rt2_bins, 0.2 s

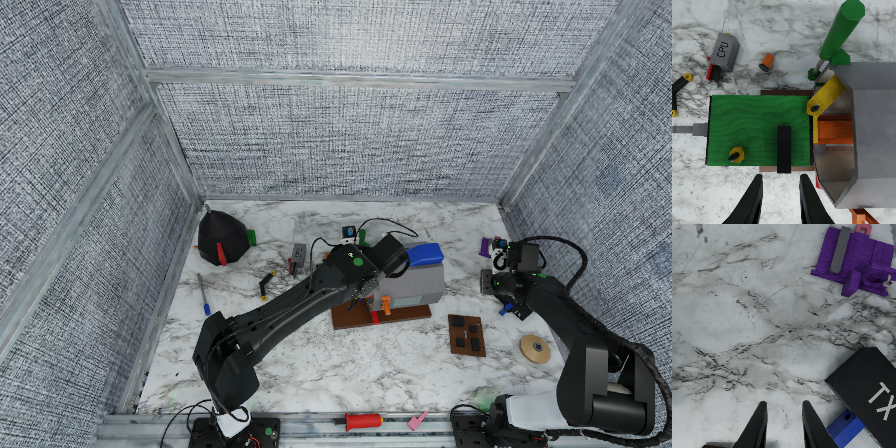R 355 -362 92, 53 -7 -85, -9 -100 3, 26. L 300 40 215, 54 4 -84, 12 -99 3, 27. Camera -92 98 900, 63 -3 -78, -1 -100 3

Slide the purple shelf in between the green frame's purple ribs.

0 154 100 109 129 117 106 159 128 128 128 128 128 128 179
